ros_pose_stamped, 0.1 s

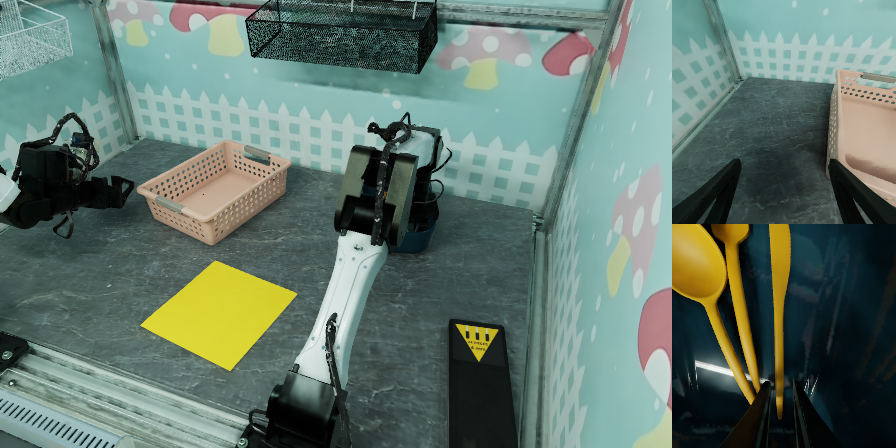R 541 -314 18, 19 5 -98, 35 -94 1, 21. L 388 318 95, 93 12 -34, 14 -99 2, 91. Camera -298 -460 656, 76 28 -59, 35 -94 0
right_pose: {position: {x: 0.5410, y: -0.3135, z: 0.0175}, orientation: {x: -0.979, y: -0.177, z: -0.097, w: 0.010}}
right_gripper: {position: 0.0213}
left_pose: {position: {x: 0.3883, y: 0.3175, z: 0.0949}, orientation: {x: -0.817, y: -0.062, z: -0.572, w: 0.033}}
left_gripper: {position: 0.0906}

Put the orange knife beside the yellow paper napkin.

right_pose: {position: {x: 0.5411, y: -0.3122, z: 0.0144}, orientation: {x: -0.979, y: -0.177, z: -0.099, w: 0.012}}
right_gripper: {position: 0.0203}
left_pose: {position: {x: 0.3883, y: 0.3175, z: 0.0950}, orientation: {x: -0.817, y: -0.062, z: -0.572, w: 0.033}}
